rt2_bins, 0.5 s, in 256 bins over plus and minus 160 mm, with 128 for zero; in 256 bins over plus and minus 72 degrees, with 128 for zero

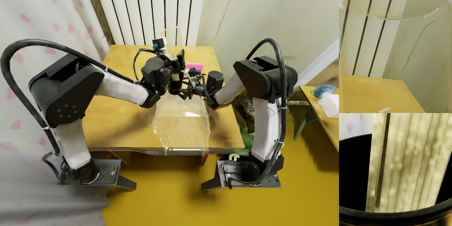R 414 -35 74, 37 92 -10, 93 -37 2, 76. L 439 -10 239, 94 -32 15, -35 -88 31, 77. Camera -79 3 567, 55 1 -84, 1 -100 0

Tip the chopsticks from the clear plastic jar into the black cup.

0 124 124 112 128 128 128 58 118 180 152 175 133 146 54
